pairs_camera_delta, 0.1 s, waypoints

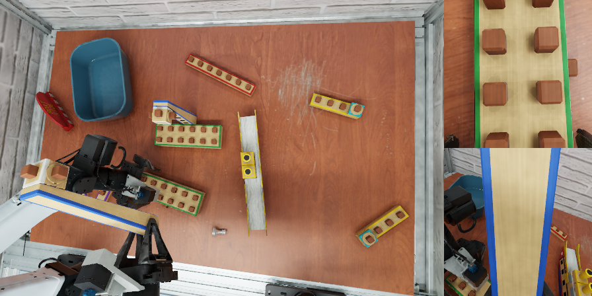R -140 144 440, -11 -88 46, 91 -28 -31, 31. L -205 108 709, 62 21 76, -31 95 -1, 93. Camera 696, -17 -10 -98

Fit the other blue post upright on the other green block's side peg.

R: position x=+0 y=+0 z=+0 rotation rx=-0.3 ry=-0.6 rz=-0.1 grip=-31 | L: position x=-2 y=+5 z=+6 rotation rx=-1.4 ry=-0.8 rz=-1.2 grip=+1
